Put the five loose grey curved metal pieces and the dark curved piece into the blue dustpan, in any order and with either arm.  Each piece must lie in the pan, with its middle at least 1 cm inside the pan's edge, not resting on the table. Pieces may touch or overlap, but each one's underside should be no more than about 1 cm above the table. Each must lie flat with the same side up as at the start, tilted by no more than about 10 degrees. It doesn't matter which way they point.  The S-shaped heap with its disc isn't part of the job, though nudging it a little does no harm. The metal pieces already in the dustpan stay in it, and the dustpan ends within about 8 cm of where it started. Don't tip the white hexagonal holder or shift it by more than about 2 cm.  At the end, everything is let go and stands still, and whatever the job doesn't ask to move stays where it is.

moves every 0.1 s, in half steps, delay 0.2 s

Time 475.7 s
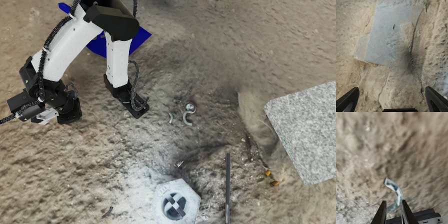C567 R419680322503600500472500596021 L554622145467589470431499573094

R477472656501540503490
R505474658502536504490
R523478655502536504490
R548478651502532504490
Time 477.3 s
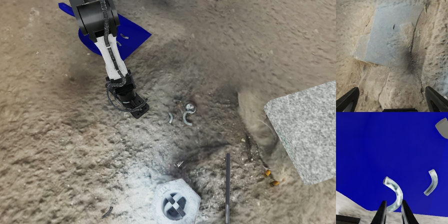C567 R437689400502600494553504585021 L554622145467589470431499573094

R499508519506496502490
R503504514
R502502511
R503502509
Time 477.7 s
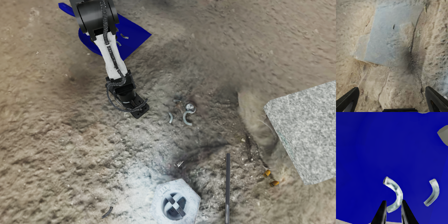C567 R436692402501600497552502585021 L554622145467589470431499573094

R504502508
R506502506
R504500505
hold
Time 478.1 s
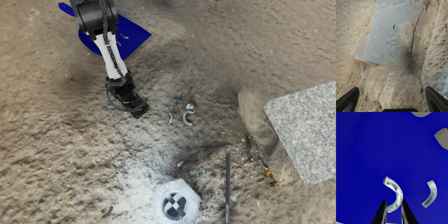C567 R436692403501600498552502586021 L554622145467589470431499573094

hold
hold
R502498501501500498514
R500496500500500500512
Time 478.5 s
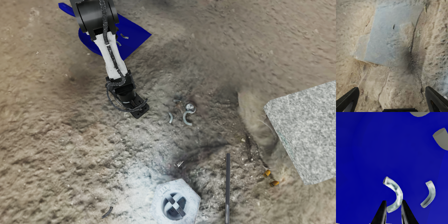C567 R437692403501600498551501586021 L554622145467589470431499573094

R500478500500500500510
R500458500
R488420482500496500500
R479384464500490500500
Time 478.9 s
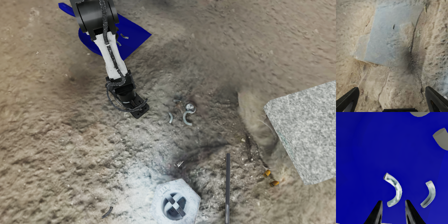C567 R437692403501600498551502586032 L554622145467589470431499573094

R455396417502474501500
R436426370498458499500
R430466335492446494500
R439490326488444492500
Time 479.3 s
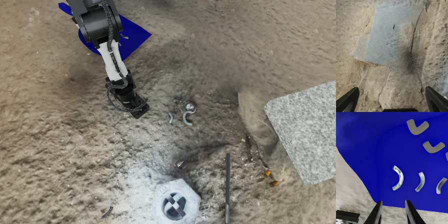C567 R431679400499600503542498591032 L554622145467589470431499573094

R444496332491442492500
R444494339494438494500
R457492341498434496500
R471492338498430496500
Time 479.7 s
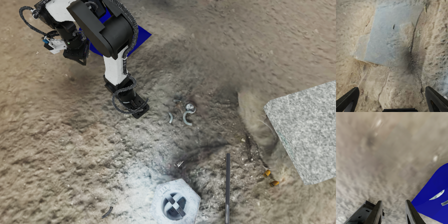C567 R417677374500600501503499600032 L554622145467589470431499573094

R499494337498426496500
R515494339499422494500
R540496344501416496500
R558496349501414496500
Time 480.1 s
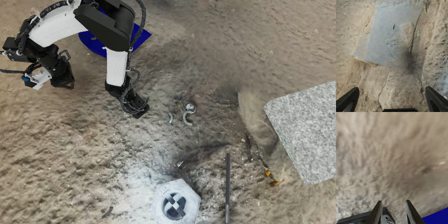C567 R409677347500600500456500590032 L554622145467589470431499573094

R582500360501410496500
R597500370502410497500
R615502387502406497500
R624500398501404498500
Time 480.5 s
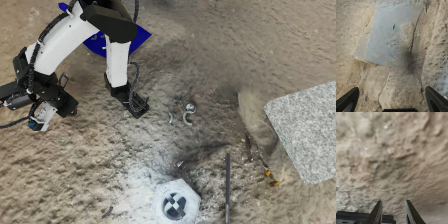C567 R416678321501600501416500554032 L554622145467589470431499573094

R637502421501404498500
R646504434501402498500
R653506459500402500500
R656504472498404499500
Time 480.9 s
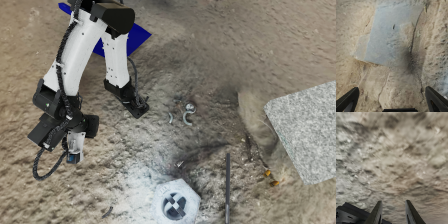C567 R436679303501600502400501500032 L554622145467589470431499573094

R658506498498406499500
R656504511497408498500
R653504538497410498500
R647504553497412498500
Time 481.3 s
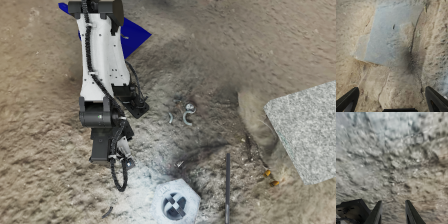C567 R463680298499600504416501445032 L554622145467589470431499573094

R638504578498418499500
R629502592498424499500
R611502611499432497500
R595502624499440497500
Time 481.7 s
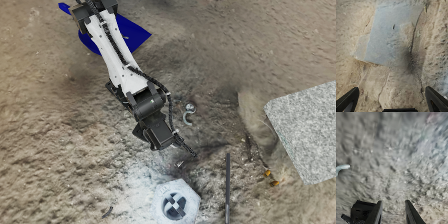C567 R487681307498600502457501410032 L554622145467589470431499573094

R574504637501448498500
R559502646501454498500
R539518628501468498500
R525532606501480498500
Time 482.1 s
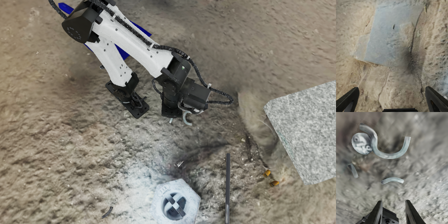C567 R503681328498600501499501400032 L554622145467589470431499573094

R512544561
R509544530501506498500
R509526511501510496500
R510512507501508496500
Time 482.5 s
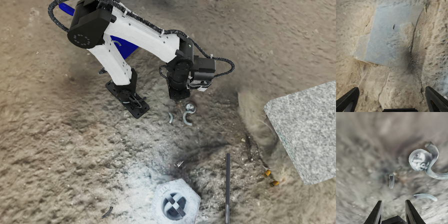C567 R507686343496600500516501401032 L554622145467589470431499573094

R510502507501506496500
R504500508
R503500507
R500500507
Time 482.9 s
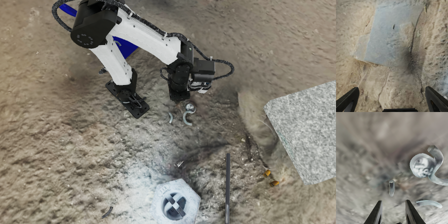C567 R508689343497600500514500401032 L554622145467589470431499573094

R500500507
R499500504
hold
hold
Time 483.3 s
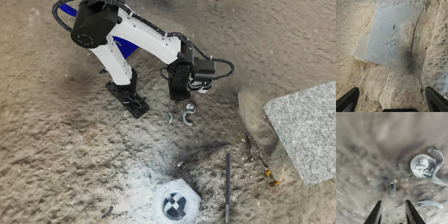C567 R508689344498600500512500401032 L554622145467589470431499573094

hold
R498510503501502498500
R498518503501506498500
R498526503501506498500
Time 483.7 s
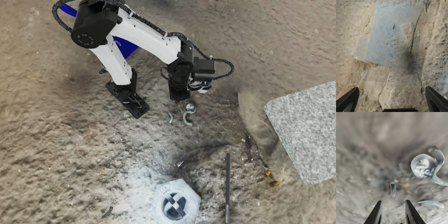C567 R508689344497600500512500401032 L554622145467589470431499573094

R503528502501506498500
R506526502
R506520502
R508512503
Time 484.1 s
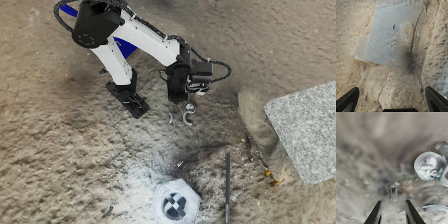C567 R506693344497600500509500400032 L554622145467589470431499573094

R506508502
R503506502
R502506501
R501504503
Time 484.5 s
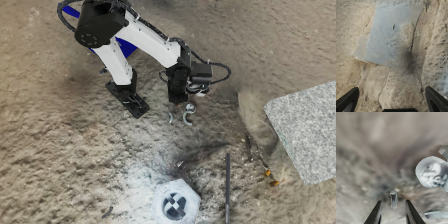C567 R507695344498600500508500400032 L554622145467589470431499573094

R501504503
R501502503502500501469
R501502503502500501469
R498502499500500500488
